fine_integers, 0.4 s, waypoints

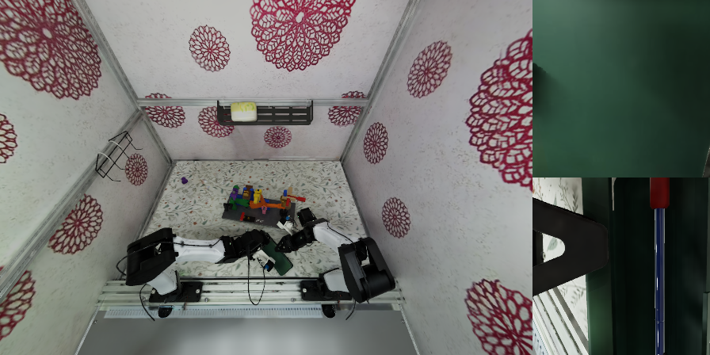R 155 -124 63, -15 75 -65, 39 -56 -74, 40. L 183 -54 46, 41 -53 -74, -44 60 -67, 69. Camera -118 -61 887, 64 -1 -77, -1 -100 0
15475,-12359,6251,-22101,-5297,-401,4005,18335,-5439,4612,-8584,25912,-9968,6931

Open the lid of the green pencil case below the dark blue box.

15854,-11551,6018,-21892,-5312,-545,3975,18334,-5438,4611,-8634,25952,-9915,5814
